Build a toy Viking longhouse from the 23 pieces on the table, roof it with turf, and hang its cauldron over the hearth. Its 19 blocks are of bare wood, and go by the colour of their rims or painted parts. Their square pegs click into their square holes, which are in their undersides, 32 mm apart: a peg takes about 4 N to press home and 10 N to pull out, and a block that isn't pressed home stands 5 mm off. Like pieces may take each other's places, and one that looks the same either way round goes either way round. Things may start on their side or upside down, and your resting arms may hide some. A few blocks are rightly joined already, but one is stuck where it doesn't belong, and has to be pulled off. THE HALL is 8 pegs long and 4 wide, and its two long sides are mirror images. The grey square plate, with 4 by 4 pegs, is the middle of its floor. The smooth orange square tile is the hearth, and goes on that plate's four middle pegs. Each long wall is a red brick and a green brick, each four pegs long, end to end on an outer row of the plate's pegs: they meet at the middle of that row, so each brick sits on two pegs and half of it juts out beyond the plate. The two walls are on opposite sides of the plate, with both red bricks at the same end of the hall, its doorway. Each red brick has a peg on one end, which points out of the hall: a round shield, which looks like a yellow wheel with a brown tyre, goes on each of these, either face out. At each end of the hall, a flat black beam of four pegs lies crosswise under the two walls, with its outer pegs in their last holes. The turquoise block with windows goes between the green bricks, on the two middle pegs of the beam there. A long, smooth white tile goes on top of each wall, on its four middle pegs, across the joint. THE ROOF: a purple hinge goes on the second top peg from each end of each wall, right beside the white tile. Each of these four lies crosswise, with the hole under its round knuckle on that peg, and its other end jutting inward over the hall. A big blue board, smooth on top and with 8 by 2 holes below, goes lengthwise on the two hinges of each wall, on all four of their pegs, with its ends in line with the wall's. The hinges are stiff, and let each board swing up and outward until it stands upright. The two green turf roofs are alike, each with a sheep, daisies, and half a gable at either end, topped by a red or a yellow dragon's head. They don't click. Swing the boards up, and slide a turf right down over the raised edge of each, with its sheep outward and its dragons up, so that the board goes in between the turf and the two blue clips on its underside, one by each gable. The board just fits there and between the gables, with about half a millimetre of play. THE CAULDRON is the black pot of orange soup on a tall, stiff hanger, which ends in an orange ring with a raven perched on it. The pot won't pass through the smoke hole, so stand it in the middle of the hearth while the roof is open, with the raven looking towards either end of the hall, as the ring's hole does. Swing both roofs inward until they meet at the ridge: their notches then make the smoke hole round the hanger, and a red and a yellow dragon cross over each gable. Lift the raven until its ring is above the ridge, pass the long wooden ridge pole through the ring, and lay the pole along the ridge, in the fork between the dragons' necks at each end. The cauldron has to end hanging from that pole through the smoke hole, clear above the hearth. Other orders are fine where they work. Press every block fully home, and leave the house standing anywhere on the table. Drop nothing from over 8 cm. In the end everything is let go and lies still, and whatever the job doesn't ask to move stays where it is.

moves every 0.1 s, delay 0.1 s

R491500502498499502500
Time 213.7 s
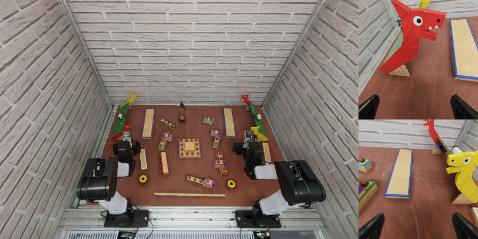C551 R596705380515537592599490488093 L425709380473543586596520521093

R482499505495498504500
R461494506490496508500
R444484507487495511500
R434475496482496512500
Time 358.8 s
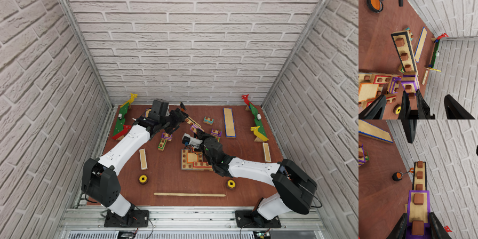C551 R522675375469520593539413531031 L508662381564558551556420520075

R495462507511505515490 L510497512505499498500
R500467507508505512490 L507497510504499499500
R501473506506504510490 L505497509503499499500
R500477505505504508490 L504498508503499499500
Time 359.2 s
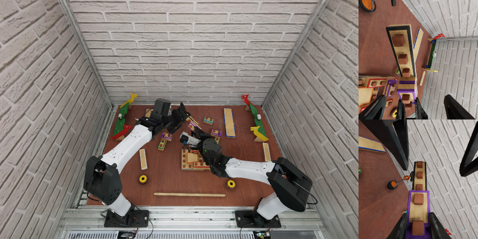C551 R520671376469512594545415526031 L510661383566555551555418518075

R500478505505503508490 L504498508503499499500
R500478505505503508490 L503497507503499500500
R500478505505503508490 L503498507
R500478505505503508490 L503499507
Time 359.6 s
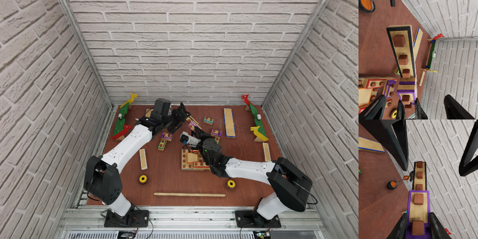C551 R520671376469512595546415525031 L510661383566555552554418518075

R500478505505503507490 L503498507
R500478505505503507490 L503498506
R500478505505503507490 L503498506
R500478505505503507490 L503498506
R500478505505503507490 L503498506
R500481504505503507490 L503498506
R500488502503502505490 L503498506
R500496501 L502496506
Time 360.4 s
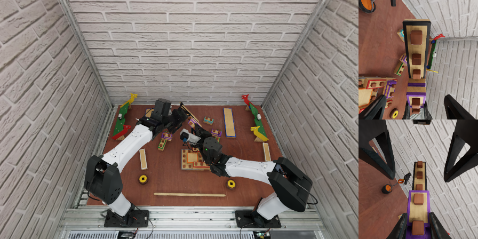C551 R520666377471506595551416521031 L510662383565555552555418518075

L501495504
L501493503
L501493503
L501493503
L501493503
L501493503
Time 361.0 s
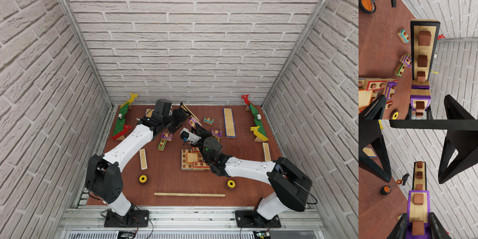C551 R520665377472505596552417520031 L511663384565555552555418518075

L501493503
L501493503
L501494502
L501496501
hold
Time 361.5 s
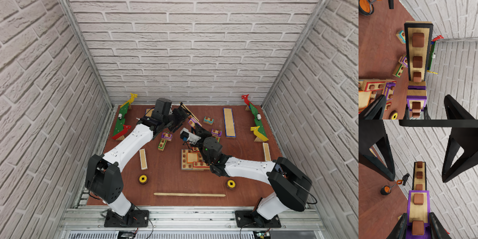C551 R520665377472505596552417520031 L511661384565554553554418517075

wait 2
L502501502
L503502503501501499500
L508505507
L511508509500502499500
L514511510
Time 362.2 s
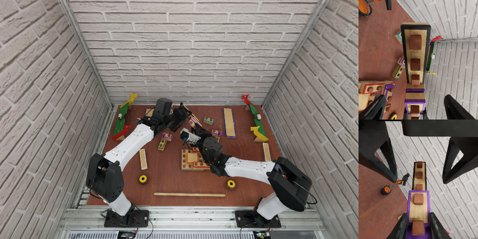C551 R520665377471505596552417520031 L512662386566553553554417516075

L513510510
L511506507
L509503506
L508501506
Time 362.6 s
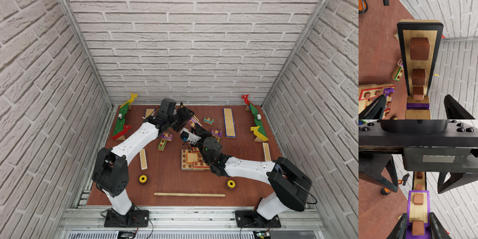C551 R520665377471505596552417520031 L516666388566554552555418516075

L507502506
L506504506
L505505505
L505505505
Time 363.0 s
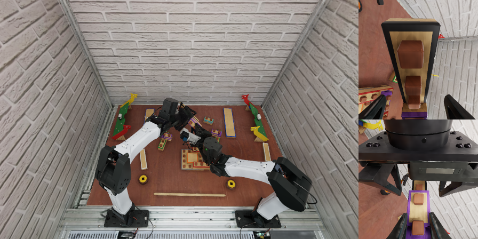C551 R520665377471505596552417520031 L518667390567553552554417515075

L504503504
L502501502
hold
hold
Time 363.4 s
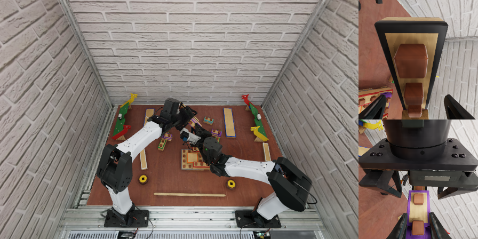C551 R520665377471505596552417520031 L519668391567553552554417515075

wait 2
L500500501500499499460
L500500501500500499460
L500500500500500499460
L500502500499500500463
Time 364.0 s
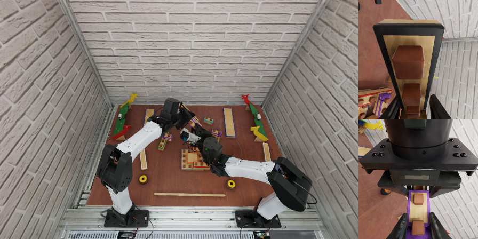C551 R520665377472505596552417520031 L519667391567553553554417515034

L500502499499500500470
L500502499499500500470
L500502499499500500470
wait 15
R498499499500499500490 L500502500
R496496498501498501490 L499503501
R492490495502496503490 L499506503
R487485492504493505490 L499508504500499501490
R481478489505490506490 L498511506500498502490
R476471486507488508490 L498513507500497503490
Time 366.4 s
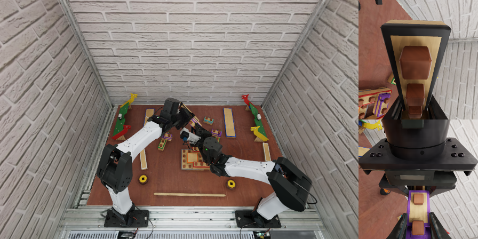C551 R520665377472505596552417520031 L519667391567553553553417516031

R471464482509485510490 L497516508499497503490
R466457478511482512490 L497519510499496503490
R462450474512479514490 L497521511499496504490
R458443470514476516490 L496524513499495505490
R453436465516474518490 L495526514499494505490
R449428460518471520490 L495529516499494506490
R446422456519468521490 L494531517499493506490
R443416452521466523490 L494533518500493507490
R443414451522465523490 L493533519500493507490
R442412449522464524490 L493534519500492508490
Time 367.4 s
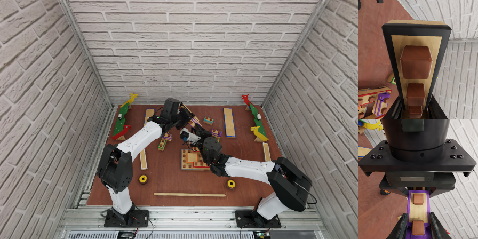C551 R520665377472505596552417520031 L520668391567553552553417517031

R442412449522465524490 L493534519500492508490
R442412449522465524490 L493533519501493508490
R442412450522465524490 L493533519501493508490
R442412450522465524490 L493533519501493508490
R442412449522465524490 L493533519501493508490
R442412449522465524490 L493533519501493508490
R442412450522465524490 L493533519501493508490
R442412450522465524490 L493533519501493508490
R442412449522465524490 L493533519501493508490
R442411449522464524490 L493534519501493508490
R441410448523464524490 L493534520501492508490
R441409447523464524490 L492534520501492508490
R440408446523463525490 L492535520500492508490
R440407446523463525490 L492536521500492508490
R439407445524462525490 L492536521500492508490
R438406444524462525490 L491537521500492509490
